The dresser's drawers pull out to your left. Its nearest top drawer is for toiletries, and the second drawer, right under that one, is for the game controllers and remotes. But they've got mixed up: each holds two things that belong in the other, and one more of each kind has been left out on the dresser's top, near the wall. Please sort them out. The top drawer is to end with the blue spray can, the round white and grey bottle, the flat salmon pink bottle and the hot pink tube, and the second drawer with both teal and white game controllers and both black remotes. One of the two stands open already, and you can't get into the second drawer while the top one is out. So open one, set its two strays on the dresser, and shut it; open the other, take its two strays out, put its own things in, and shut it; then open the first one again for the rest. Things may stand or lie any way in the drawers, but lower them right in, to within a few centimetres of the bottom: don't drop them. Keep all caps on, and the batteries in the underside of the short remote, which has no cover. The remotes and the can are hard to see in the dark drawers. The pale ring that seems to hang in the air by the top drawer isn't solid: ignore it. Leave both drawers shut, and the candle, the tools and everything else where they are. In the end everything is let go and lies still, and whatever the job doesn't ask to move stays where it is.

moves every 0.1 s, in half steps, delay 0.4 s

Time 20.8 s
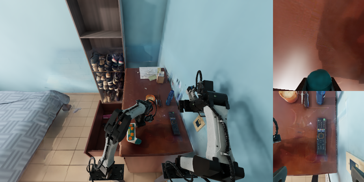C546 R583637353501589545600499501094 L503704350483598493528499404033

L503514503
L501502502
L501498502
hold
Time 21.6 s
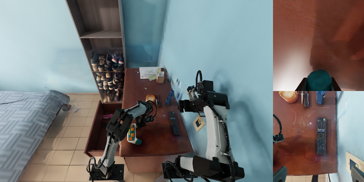C546 R583637353501589545600499501094 L504708351482598492528498404033

L503512503501502498540
L501510502499500498536
L501510502499500498506
L501510502
L501508502
L501508502
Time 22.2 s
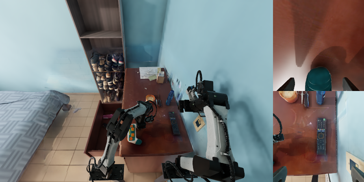C546 R583637353501589545600499501094 L504709351482598493528498404073

L503508503
L495492491497498503500
L488478474490496507500
L491442469488494510500
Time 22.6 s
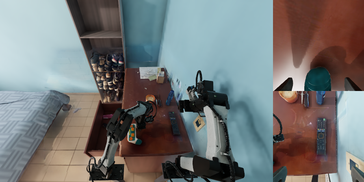C546 R583637353501589545600499501094 L504709351482598493528498404075

L498408465488492510500
L511370474494478502500
L516348477499466496500
L487346485503454491500
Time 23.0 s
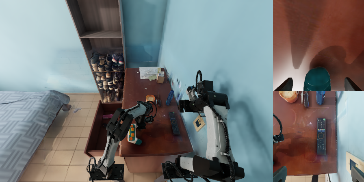C546 R583637353501589545600499501094 L503708349480598490528496404075

L461350495508448485500
L434374501508446485500
L416396512510442485500
L433424507509454489500
